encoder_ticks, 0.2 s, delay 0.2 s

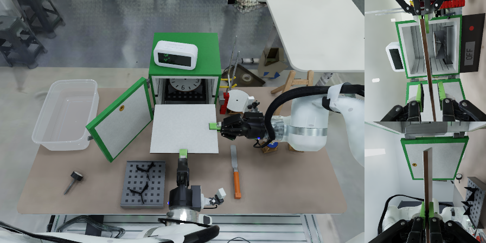R joints 38 -6 -29 -146 96 98 -51, 415 -92 214, 2 100 1, 0 1 -100, 7. L joints -31 -10 -49 -147 93 101 -52, 316 5 212, 100 -2 0, 0 -1 -100, 28. Camera 1 -1 867, 56 1 -83, 1 -100 -1
2482,1976,1722,385,3139,3167,1473,7,1699,1934,1488,374,3107,3197,1455,28

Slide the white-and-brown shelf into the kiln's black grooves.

2482,1976,1722,385,3139,3167,1473,0,1710,1946,1496,381,3128,3201,1447,28
